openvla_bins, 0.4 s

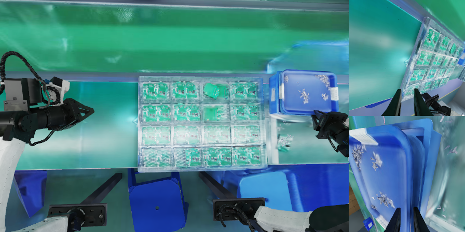R 541 -7 756, -2 -52 86, -6 86 52, 17. L -275 -12 634, 48 -12 87, 80 -36 -49, 17. Camera 816, 7 -10 -99

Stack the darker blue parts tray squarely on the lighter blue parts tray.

128 131 119 127 128 128 50 128 128 128 128 128 128 48
